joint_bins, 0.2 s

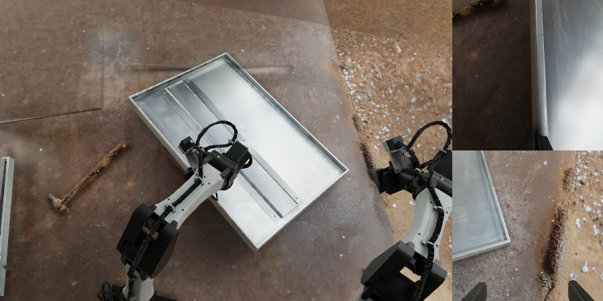R joints -25 126 108 -49 -34 -52, 501 -358 140, 53 37 -76, 57 -82 -1, 69. L joints -24 113 87 -66 -40 -72, 378 182 111, 24 60 -76, 77 -59 -22, 3. Camera 53 1 1081, 39 9 -91, 22 -98 0

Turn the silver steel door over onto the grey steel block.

128 128 128 128 128 128 189 128 128 127 128 127 128 109
